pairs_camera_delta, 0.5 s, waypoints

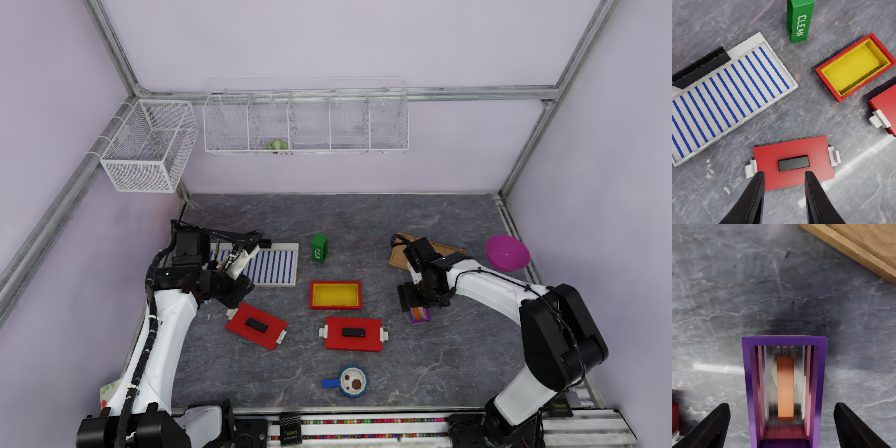R 220 212 921, -4 47 88, 99 -10 10, 74. L -214 141 798, 31 16 94, 83 44 -35, 30. Camera 894, 1 -64 -77

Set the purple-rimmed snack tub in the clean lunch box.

R: position x=+0 y=+2 z=+3 rotation rx=-0.6 ry=-0.1 rz=+0.0 grip=+1 | L: position x=+0 y=+0 z=+0 rotation rx=-0.1 ry=-0.2 rz=+0.0 grip=+1
